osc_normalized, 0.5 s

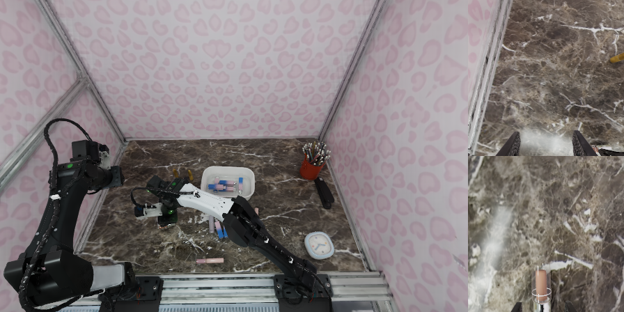R 228 225 64, -11 43 -90, 97 25 0, 37. L 317 378 229, 48 10 -87, 23 -97 1, 47. Camera -115 -56 885, 64 -1 -77, -1 -100 1

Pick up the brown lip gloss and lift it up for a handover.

[-0.036, 0.070, -0.106, -0.010, -0.072, 0.048, 0.19, 0.000, 0.000, 0.000, 0.000, 0.000, 0.000, -0.02]
